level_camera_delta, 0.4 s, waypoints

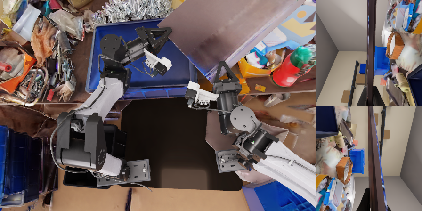R 119 587 269, -7 -4 100, -3 -100 -4, 7. L -35 589 391, 89 -3 45, 3 100 0, 7. Camera 873, -11 96 26, 99 11 0

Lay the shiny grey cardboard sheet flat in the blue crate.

R498500500500498501493 L500499505500497499493
